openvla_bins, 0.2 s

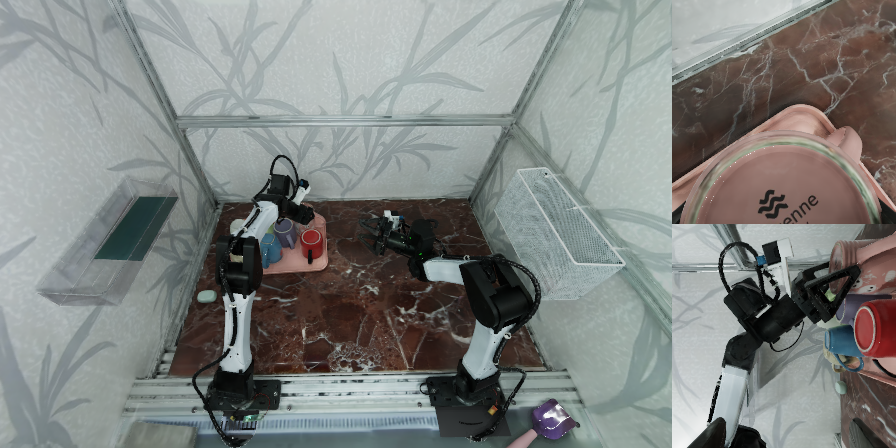R 82 20 874, -91 -30 28, 1 66 75, 66. L -127 -44 1057, 36 8 93, 86 36 -37, 84. Camera 889, 0 -64 -77

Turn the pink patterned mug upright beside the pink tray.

128 127 128 129 128 128 175 130 111 116 139 125 130 113
